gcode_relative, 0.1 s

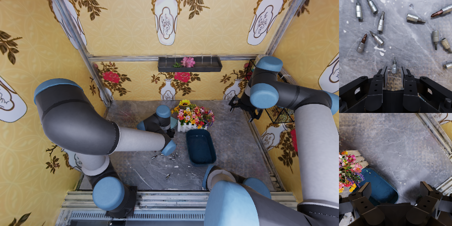R 329 -310 317, -1 -1 -100, -67 -74 1, 85. L 361 84 36, 0 1 -100, -14 99 1, 26. Camera -120 36 880, 64 2 -77, 1 -100 -2

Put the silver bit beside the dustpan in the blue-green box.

T2 G91 G1 X0.0 Y-0.1 Z-1.6 A0.0 B0.0 C0.0 S26.0
